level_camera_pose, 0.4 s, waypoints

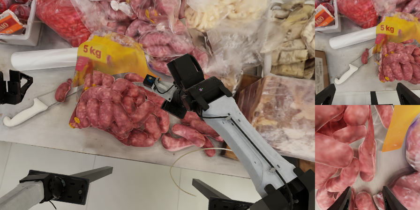R 43 674 167, -30 94 15, 44 0 90, 50. L -337 468 169, 8 87 48, 99 -1 -16, 95. Camera 777, 1 98 22, 100 -1 0
R511669292470594515544500590050 L416617292508587548599499484095

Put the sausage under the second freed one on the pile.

R505688296470594515544500590049
